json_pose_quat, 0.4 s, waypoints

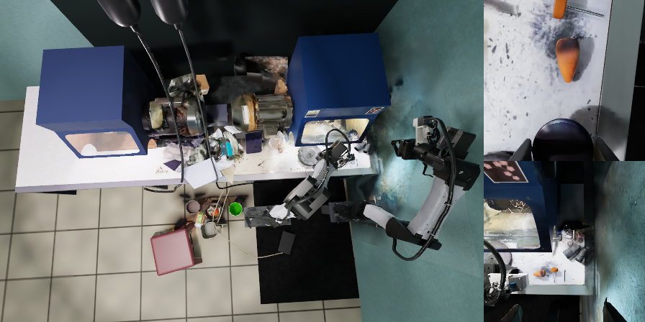R 261 -266 351, 55 1 -83, 0 -100 -1, 59. L 248 -110 41, 7 -45 -89, -99 -12 -2, 45. Camera 74 336 1190, 18 -1 -98, -6 -100 0
{"right": {"position": [0.261, -0.266, 0.351], "rotation": [0.004, -0.957, -0.001, -0.290], "gripper": 0.059}, "left": {"position": [0.248, -0.110, 0.041], "rotation": [0.148, 0.726, -0.646, 0.184], "gripper": 0.045}}

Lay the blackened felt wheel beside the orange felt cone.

{"right": {"rotation": [0.003, -0.957, 0.000, -0.290], "gripper": 0.060}, "left": {"position": [0.251, -0.118, 0.020], "rotation": [0.139, 0.728, -0.649, 0.170], "gripper": 0.034}}
